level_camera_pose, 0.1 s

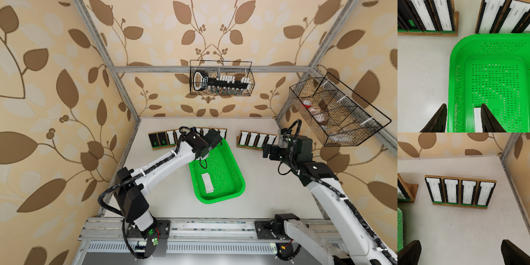R 370 564 362, 7 63 78, 100 -1 -9, 94. L -25 596 363, -17 83 53, 97 4 25, 41. Camera 792, -1 77 63, 100 1 0
R592641340507563578600499491094 L494649341483583553597504525041

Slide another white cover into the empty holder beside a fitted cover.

R592641340507563577600499491094 L499646333485588544596502528044
